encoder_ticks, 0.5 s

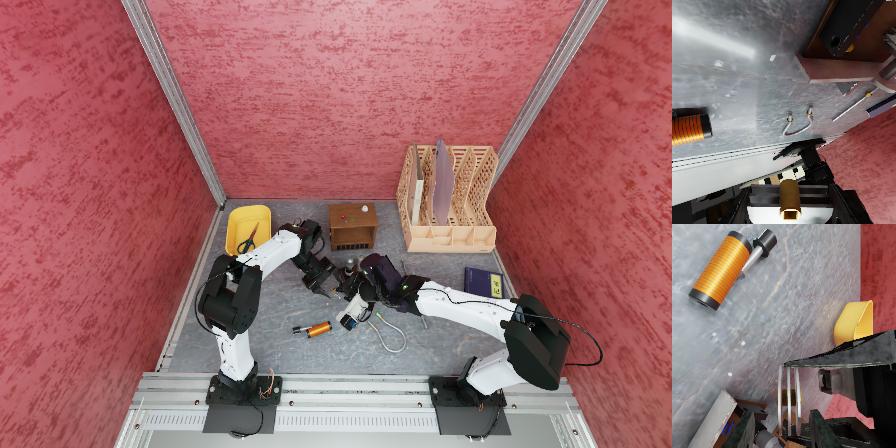R joints 50 88 53 -11 -13 -99, 238 34 129, 27 66 -70, 31 62 72, 37. L joints -24 106 78 -63 43 -57, 256 63 115, -30 -61 -73, 61 -71 35, 52. Camera -119 63 891, 63 -1 -77, 0 -100 1
2618,3050,2652,1928,1902,916,37,1774,3258,2931,1333,2539,1402,52

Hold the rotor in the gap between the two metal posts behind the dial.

2626,3075,2652,1969,1907,926,37,1775,3261,2931,1333,2536,1403,48
